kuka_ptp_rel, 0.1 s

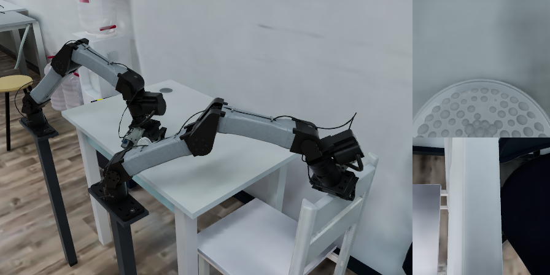R joints -51 153 142 -47 -20 -47, 444 -761 70, 59 -17 -79, -2 -98 19, 58. L joints -64 138 114 -58 -15 102, 257 -115 25, 29 0 -96, -25 97 -7, 88. Camera -368 -1109 696, 58 65 -49, 74 -67 0

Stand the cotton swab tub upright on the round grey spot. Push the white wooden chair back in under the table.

R: PTP_REL {A1 0.00, A2 0.04, A3 0.17, A4 -0.08, A5 0.00, A6 0.01}
R: GRIP(57.1)
L: GRIP(87.4)
